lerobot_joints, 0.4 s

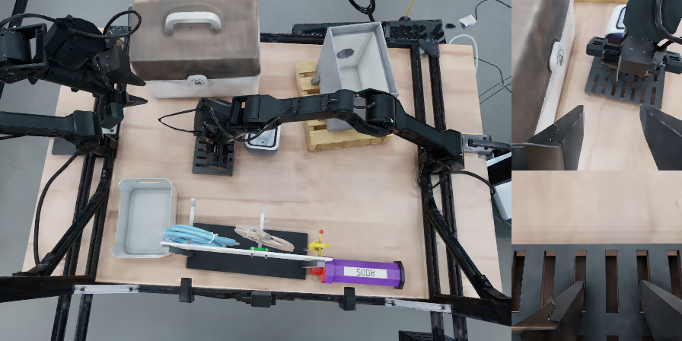R joints -2 145 120 -32 -1 0, 22 158 28, 1 55 -84, 100 -2 -1, 39. L joints 17 42 61 -69 2 3, 45 277 253, 16 -62 -77, -97 -24 -1, 39. Camera -307 12 942, 27 2 -96, 5 -100 0
{"right_j1.pos": -1.6, "right_j2.pos": 145.1, "right_j3.pos": 120.2, "right_j4.pos": -31.7, "right_j5.pos": -1.4, "right_j6.pos": -0.1, "right_grip.pos": 48, "left_j1.pos": 17.3, "left_j2.pos": 42.5, "left_j3.pos": 61.3, "left_j4.pos": -69.3, "left_j5.pos": 1.9, "left_j6.pos": 3.0, "left_grip.pos": 49}

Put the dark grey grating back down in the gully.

{"right_j1.pos": -1.6, "right_j2.pos": 145.8, "right_j3.pos": 121.0, "right_j4.pos": -31.8, "right_j5.pos": -1.1, "right_j6.pos": 0.0, "right_grip.pos": 49, "left_j1.pos": 17.3, "left_j2.pos": 42.5, "left_j3.pos": 61.3, "left_j4.pos": -69.3, "left_j5.pos": 1.9, "left_j6.pos": 3.0, "left_grip.pos": 51}
